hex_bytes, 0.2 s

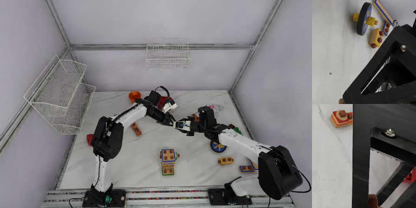R 122 715 453, -75 53 41, 8 -53 84, 30. L 106 707 450, 84 50 -22, 33 -78 -53, 36. Camera 878, 0 76 65, 100 0 0

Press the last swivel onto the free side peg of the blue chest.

800800800800800800FFF8057FD7FC80B803801FFF
